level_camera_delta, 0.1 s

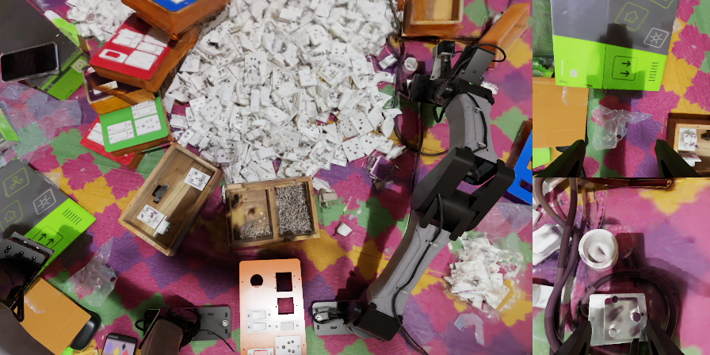R 432 739 454, 5 79 61, 100 1 -10, 51. L -440 568 -17, -36 91 19, 47 0 88, 65. Camera 769, 0 97 25, 100 0 0

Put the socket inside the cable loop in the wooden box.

R500500500500500500496 L500500500500500500499
